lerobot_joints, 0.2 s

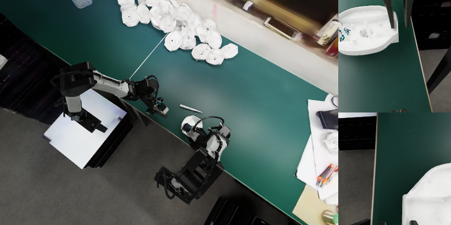R joints -8 99 46 -48 -43 -100, 233 -226 35, -3 70 -71, 100 -1 -6, 20. L joints -42 113 55 15 44 33, 250 -76 57, -9 -86 -50, -100 9 1, 3. Camera 52 -244 970, 24 17 -96, 57 -82 -1
{"right_j1.pos": -8.4, "right_j2.pos": 98.6, "right_j3.pos": 45.7, "right_j4.pos": -47.6, "right_j5.pos": -43.5, "right_j6.pos": -100.5, "right_grip.pos": 21, "left_j1.pos": -42.3, "left_j2.pos": 113.3, "left_j3.pos": 54.8, "left_j4.pos": 14.6, "left_j5.pos": 44.1, "left_j6.pos": 33.0, "left_grip.pos": 3}

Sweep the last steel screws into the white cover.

{"right_j1.pos": -9.1, "right_j2.pos": 93.9, "right_j3.pos": 50.3, "right_j4.pos": -56.5, "right_j5.pos": -44.1, "right_j6.pos": -101.6, "right_grip.pos": 21, "left_j1.pos": -42.3, "left_j2.pos": 113.3, "left_j3.pos": 54.8, "left_j4.pos": 14.6, "left_j5.pos": 44.1, "left_j6.pos": 33.0, "left_grip.pos": 3}
